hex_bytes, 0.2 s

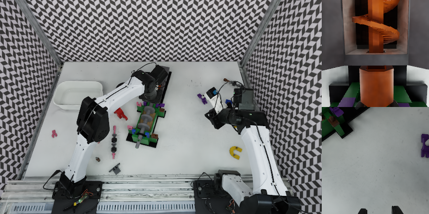R 212 688 388, -37 76 53, 81 -1 58, 21. L -34 797 531, 7 95 31, 97 1 -25, 22. Camera 880, 1 85 52, 100 -1 0

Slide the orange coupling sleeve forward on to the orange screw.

800800800800800800CD0807800800800800800CB3
